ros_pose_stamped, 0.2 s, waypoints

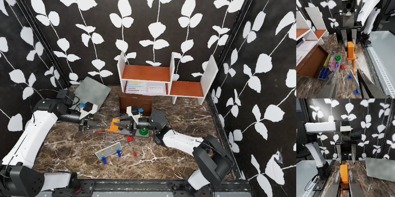R 216 70 308, -3 99 17, 100 3 -2, 16. L 223 139 295, 4 -92 -39, -100 -3 -3, 44. Camera -131 -64 882, 65 -1 -76, 0 -100 2
right_pose: {position: {x: 0.2158, y: 0.0705, z: 0.3075}, orientation: {x: -0.454, y: -0.458, z: -0.528, w: 0.553}}
right_gripper: {position: 0.0158}
left_pose: {position: {x: 0.2234, y: 0.1388, z: 0.2953}, orientation: {x: 0.593, y: -0.587, z: 0.405, w: 0.374}}
left_gripper: {position: 0.0443}

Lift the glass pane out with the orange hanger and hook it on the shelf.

right_pose: {position: {x: 0.2158, y: 0.0705, z: 0.3074}, orientation: {x: -0.454, y: -0.458, z: -0.528, w: 0.552}}
right_gripper: {position: 0.0000}
left_pose: {position: {x: 0.2168, y: 0.1369, z: 0.2977}, orientation: {x: 0.589, y: -0.578, z: 0.403, w: 0.397}}
left_gripper: {position: 0.0451}
